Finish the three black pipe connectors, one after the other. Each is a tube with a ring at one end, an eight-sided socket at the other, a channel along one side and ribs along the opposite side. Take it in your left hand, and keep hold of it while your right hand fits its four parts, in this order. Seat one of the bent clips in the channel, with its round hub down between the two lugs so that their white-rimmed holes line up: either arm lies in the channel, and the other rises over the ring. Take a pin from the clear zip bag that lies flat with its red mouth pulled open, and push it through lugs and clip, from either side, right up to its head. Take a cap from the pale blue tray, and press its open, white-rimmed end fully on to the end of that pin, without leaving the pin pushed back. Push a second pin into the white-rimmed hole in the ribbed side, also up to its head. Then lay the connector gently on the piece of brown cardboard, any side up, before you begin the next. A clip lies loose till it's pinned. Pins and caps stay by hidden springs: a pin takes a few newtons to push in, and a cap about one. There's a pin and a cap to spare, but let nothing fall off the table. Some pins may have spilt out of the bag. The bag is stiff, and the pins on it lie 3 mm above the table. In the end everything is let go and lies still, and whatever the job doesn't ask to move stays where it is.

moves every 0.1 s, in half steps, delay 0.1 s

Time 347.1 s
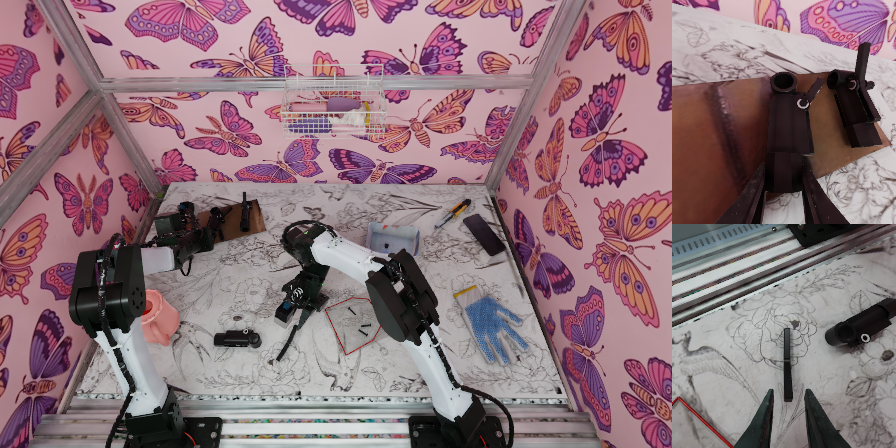C552 R472704335465579449413494550026 L402717410512562578597477503030

L493506500
L493506500
L494506498
L494504498
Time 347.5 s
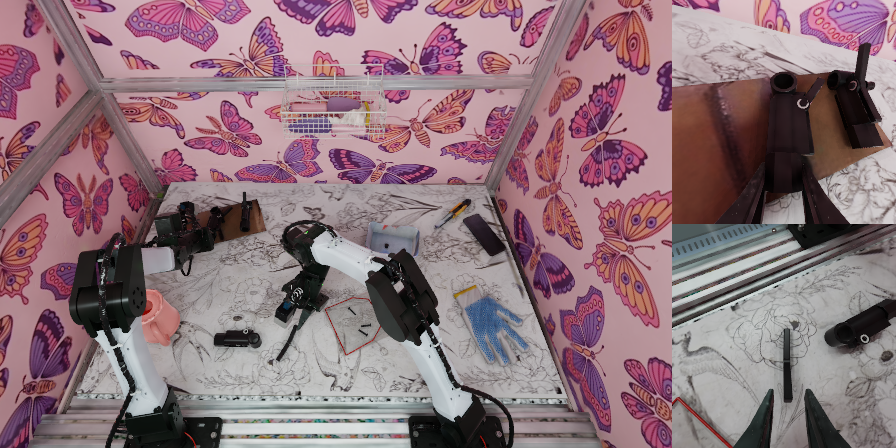C552 R471704335465578449413494550026 L402717410512562578597478503030

L494506498
L494504498
L494504498
L494504498
L494506498
L494506498499496502517
L494504498499496502517
L494504498499498502515
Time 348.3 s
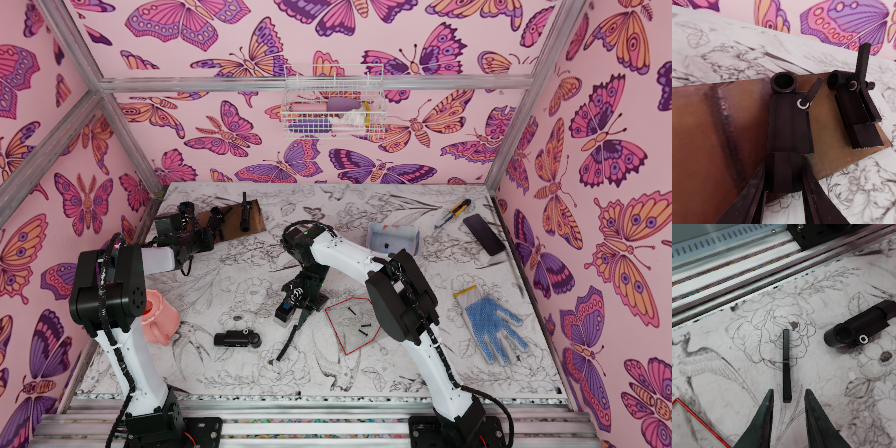C552 R471704335465578448413494550026 L402718410511562578597478503037

hold
L497496501
L498496499
L500496500
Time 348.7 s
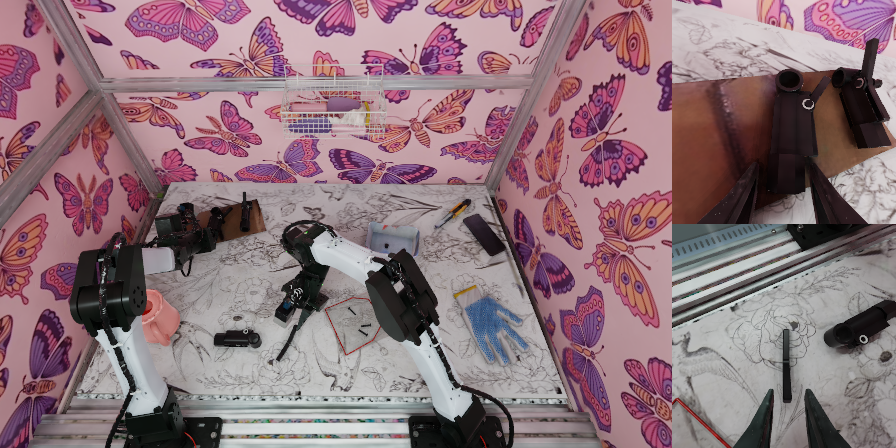C552 R471704335465578448413494550026 L402718410511562577597478504045

L498496499
L500496500
L500496500
L498452484
L498406470501502498500
L505390444502514504500
L513380428506528509500
L530424412504542512506
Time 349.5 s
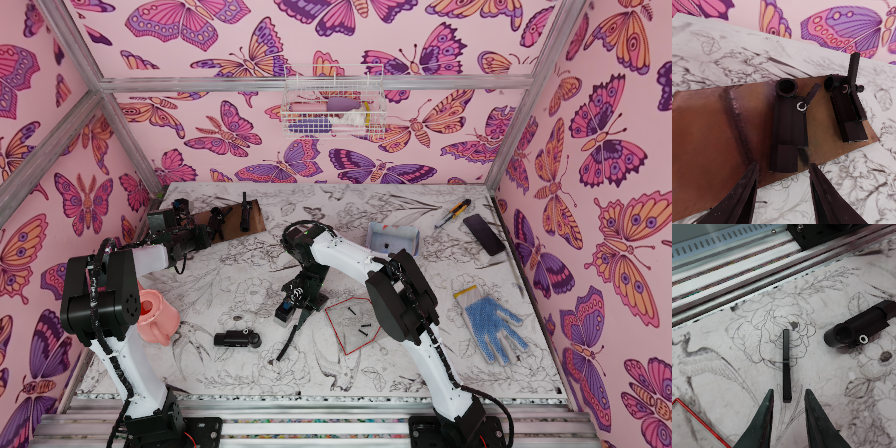C552 R471704335465578448413494550026 L401708407511562578598479502045

L544476405496552514506
L555508400492556516500
L557508401494560517500
L557492404498560518500
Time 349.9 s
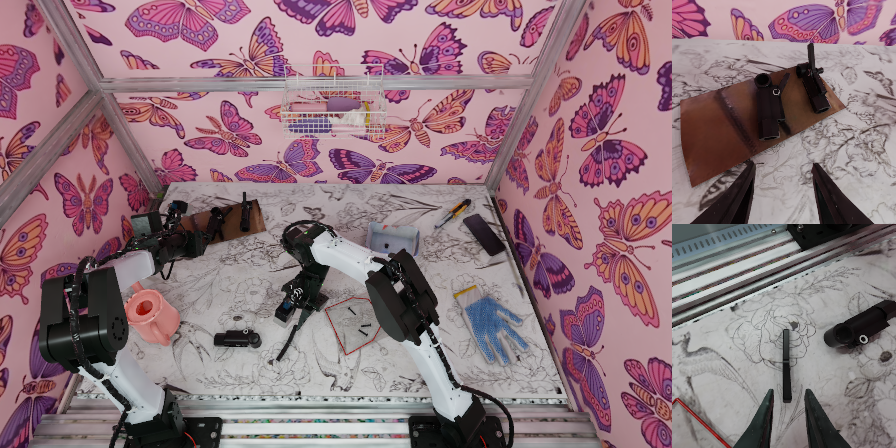C552 R471704335465578448413494550026 L404704395523564574597486482050

L554480409503560518500
L553482406504560517500
L554488401502560516500
L554494397499560516500
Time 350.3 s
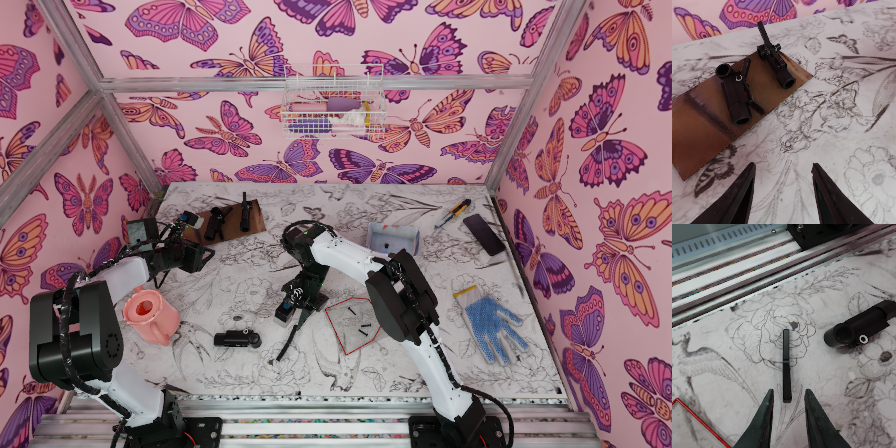C552 R471704335465578448413494550026 L409702384535566566590496456050

L553496396497560515500
L552496393497560515500
L551498390497560515500
L549500387496560514500
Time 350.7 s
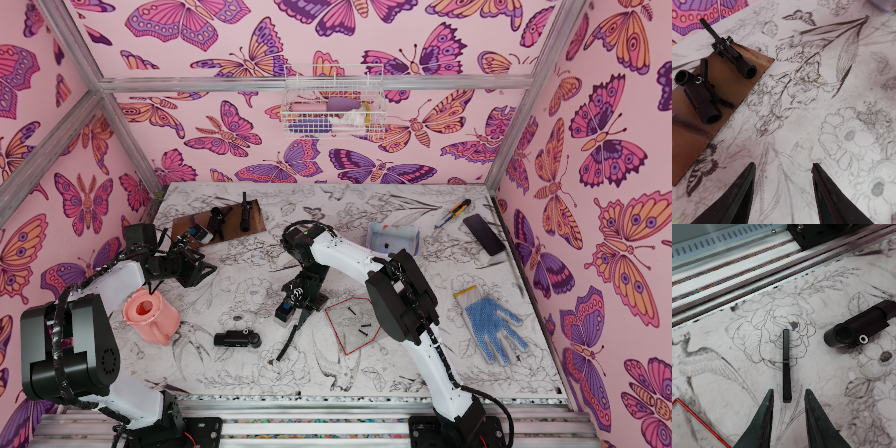C552 R471704335465578448413494550026 L413702373544570556575505434050

L547500385497562512500
L547502383497562512500
L545504379495560511500
L541504374495560511500
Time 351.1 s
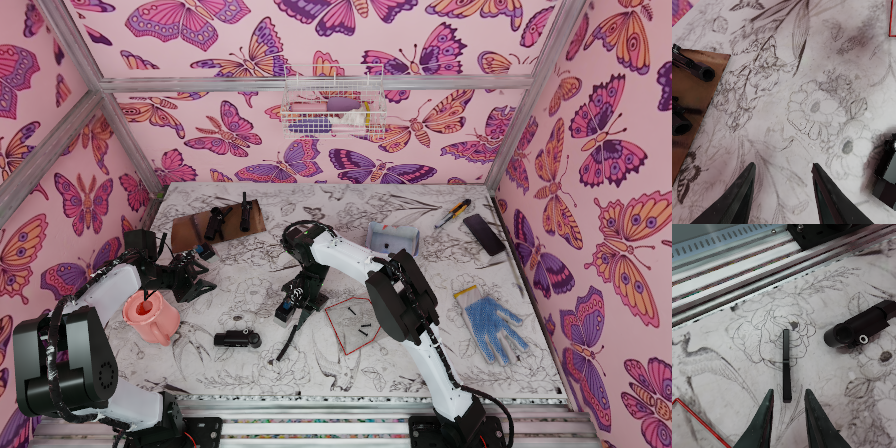C552 R471704335465578448413494550026 L416702361550575543554512417050

L537504372495560511500
L532504369495558511500
L528506368492552512500
L523506382492544509500
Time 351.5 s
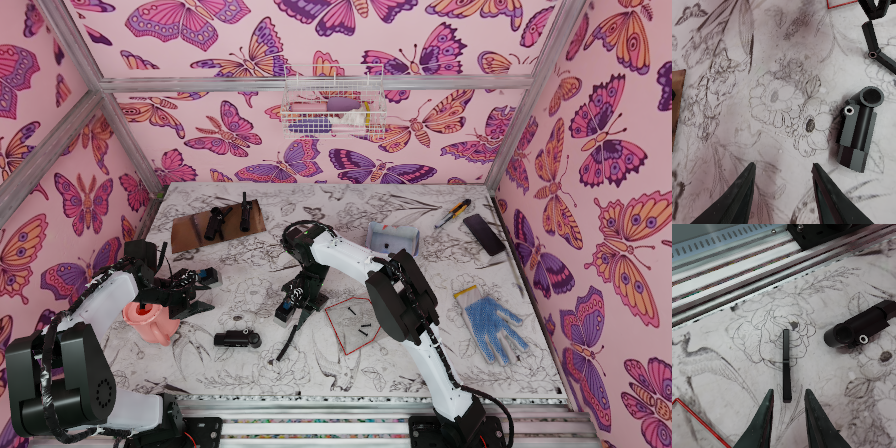C552 R471704335465578448413494550026 L418702348553579530529517406050

L523510394492538509500
L523514405490534508500
L521516411490530505500
L518512424490524505500
